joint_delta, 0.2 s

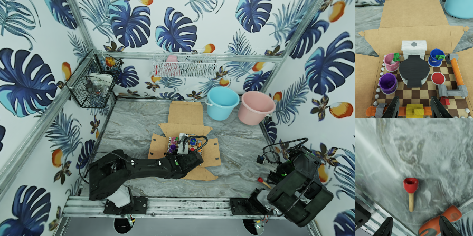R joints -48 69 43 -63 -4 -99, 127 -425 82, 6 6 -100, 77 -63 1, 59. L joints -61 88 47 -13 -46 -43, 249 34 127, 82 -8 -57, -11 -99 -1, 40. Camera -135 84 854, 64 -2 -76, 0 -100 3

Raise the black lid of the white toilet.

R501503500495502501501 L492529422697439563494
